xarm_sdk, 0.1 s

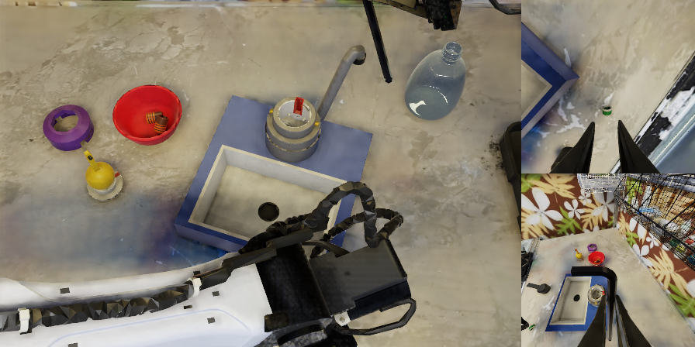R 443 -122 313, 29 83 -47, 95 -32 1, 11. L 135 -69 64, 10 -20 -97, -90 -44 0, 30. Camera 4 0 696, 48 0 -88, 0 -100 0
right.set_servo_cartesian([442.7, -122.5, 313.2, 178.7, -61.8, 72.2])
right.set_gripper_position(101)
left.set_servo_cartesian([135.5, -69.2, 64.2, -180.0, -13.0, -63.8])
left.set_gripper_position(269)

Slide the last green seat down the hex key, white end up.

right.set_servo_cartesian([442.8, -122.4, 313.2, 178.7, -61.8, 72.3])
right.set_gripper_position(0)
left.set_servo_cartesian([132.1, -58.9, 59.0, -180.0, -10.0, -63.4])
left.set_gripper_position(274)
